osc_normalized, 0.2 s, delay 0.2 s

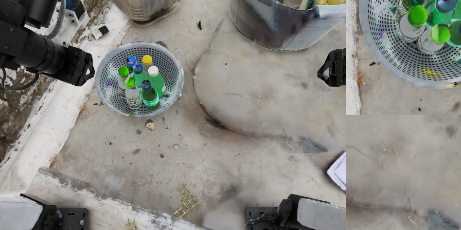R 275 -354 305, 44 0 -90, -1 -100 -1, 61. L 298 191 288, 39 -16 -91, -36 -93 0, 59. Camera -19 -6 742, 41 -1 -91, -1 -100 1

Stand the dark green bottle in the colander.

[0.000, 0.000, 0.000, 0.000, 0.000, 0.000, -0.28, -0.018, 0.044, 0.020, -0.005, -0.018, 0.063, -0.26]
